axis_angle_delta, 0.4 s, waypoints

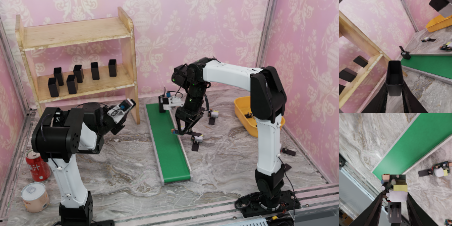R 260 -76 156, -9 26 -96, 69 -68 -25, 49. L 384 135 181, 78 -62 -9, -53 -57 -63, 28. Camera -587 152 852, 80 -16 -58, -20 -98 0

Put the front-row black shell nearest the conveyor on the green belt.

right position: 1.1 2.8 0.7; rotation: -0.17 0.38 -0.91 13.6; gripper: 4.3
left position: -2.5 -5.2 -2.7; rotation: 0.60 -0.46 -0.66 23.1; gripper: 2.2
